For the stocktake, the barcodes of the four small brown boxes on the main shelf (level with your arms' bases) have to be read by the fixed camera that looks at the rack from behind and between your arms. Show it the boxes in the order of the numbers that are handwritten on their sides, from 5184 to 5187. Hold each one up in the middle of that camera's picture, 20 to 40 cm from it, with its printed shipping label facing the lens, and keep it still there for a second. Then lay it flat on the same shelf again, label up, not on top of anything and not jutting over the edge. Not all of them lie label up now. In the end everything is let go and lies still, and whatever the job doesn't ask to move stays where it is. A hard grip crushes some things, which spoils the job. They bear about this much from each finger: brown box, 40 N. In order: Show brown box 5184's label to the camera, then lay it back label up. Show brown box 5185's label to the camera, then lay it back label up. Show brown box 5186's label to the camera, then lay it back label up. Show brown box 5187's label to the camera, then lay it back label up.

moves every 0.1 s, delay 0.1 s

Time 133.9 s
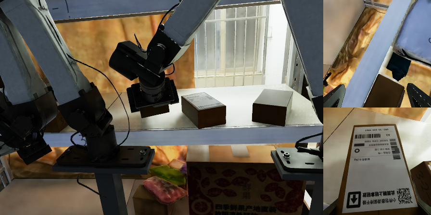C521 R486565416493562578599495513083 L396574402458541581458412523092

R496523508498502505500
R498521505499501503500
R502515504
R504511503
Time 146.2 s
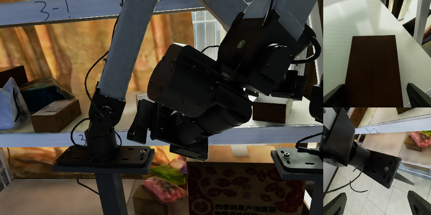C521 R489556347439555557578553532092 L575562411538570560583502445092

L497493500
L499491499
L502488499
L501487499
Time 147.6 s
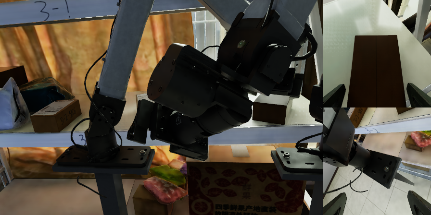C521 R489556347439555557578553532092 L574560411538572558583502444092

hold
L501502500
L501504500
L501507501
L501510502
L501516502
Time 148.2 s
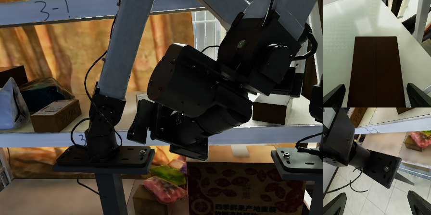C521 R489556347439555557578553532092 L575560412540570559583500444092

L500522502
L499528502499501504500
L498534502498501505500
L496534502498500506500
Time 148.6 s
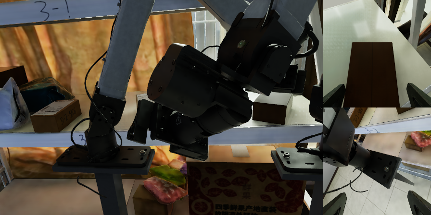C521 R489556347439555557578553532092 L577560412542569559582499443092

L494529501498500505500
L494526501498500505500
L493527501497500505500
L492527501497500506500
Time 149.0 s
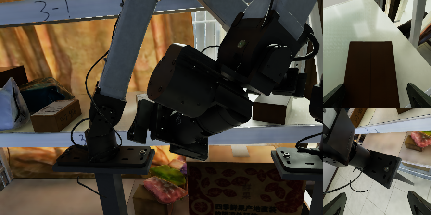C521 R489556347439555557578553532092 L577560412542568560582499443092

L492527501497500506500
L493525500497500505500
L493523500497500505500
L492522499497500505500
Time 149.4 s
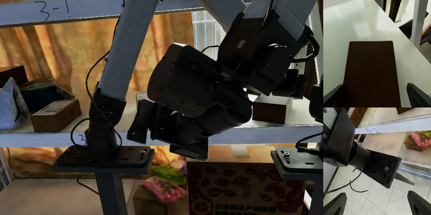C521 R489556347439555557578553532092 L577561413542568561582500443092

L492522499496500505500
L492522499496500504500
L492522499496500504500
L492522499496500505500
L491523498496500505500
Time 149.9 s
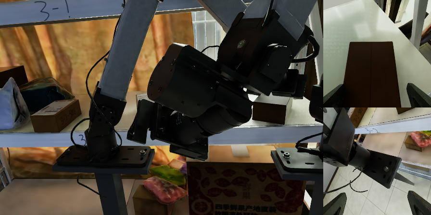C521 R489556347439555557578553532092 L578561413542567561582500443092

L492522498496500505500
L492522498496500505500
L492522498496500505500
L492522498496500505500
L500500500500500500500
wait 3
L500497499
L500492499
L498492500498500498500
L497492501497500497500
L496493502497500497500
L495493502497500496500
L496493500498500497500
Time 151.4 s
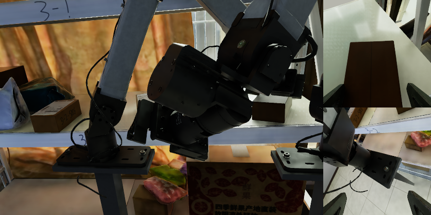C521 R489556347439555557578553532092 L577561414542567561582500443092

L497494499498500498500
L498494498
L498493498
L498494498
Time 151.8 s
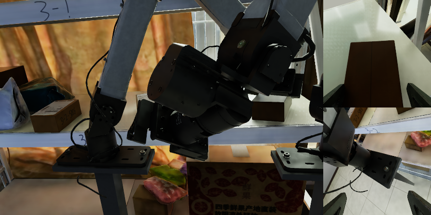C521 R489556347439555557578553532092 L576561414542568560582499443092

L498494498
L499494498
L500494498
L502493499
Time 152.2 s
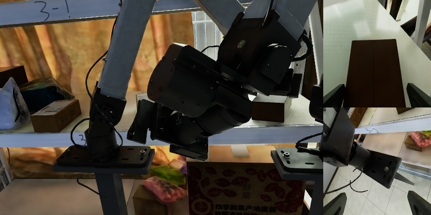C521 R489556347439555557578553532092 L574563413542570558582498443092

L505489501502499496500
L506487502502499496500
L506488502502500497500
L505489502502500497500
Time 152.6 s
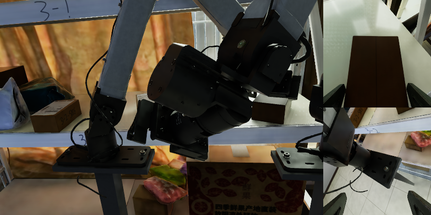C521 R489556347439555557578553532092 L575562413542570558582497443092

L505490501502500497500
L504492501
L502495501
L502497501
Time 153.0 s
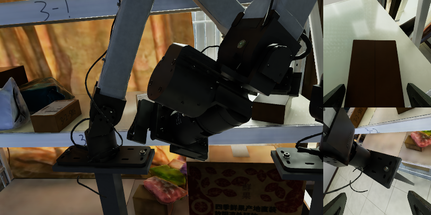C521 R489556347439555557578553532092 L575561414543569558582496443092

L502497501
L502497501
L502498501
L502498501
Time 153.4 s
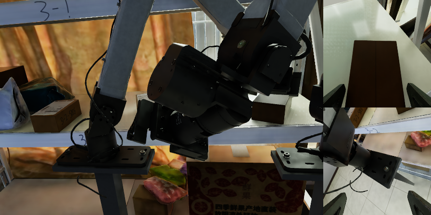C521 R489556347439555557578553532092 L575560414543568559583496444092

L502498500
L502498500
hold
hold
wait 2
